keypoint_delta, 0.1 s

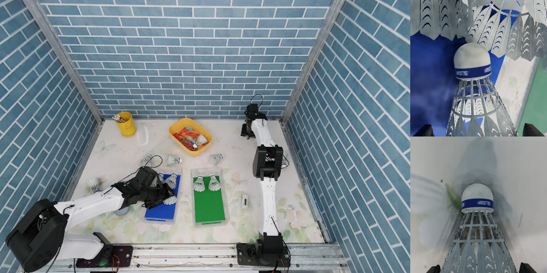R 278 849 723, 18 91 38, 96 -8 -26, 63. L -158 834 340, 52 82 24, 78 -57 25, 69. Camera 881, 1 77 64, 100 -1 0

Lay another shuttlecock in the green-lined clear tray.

R500498500505499499495500501 L499487498504496500493503496
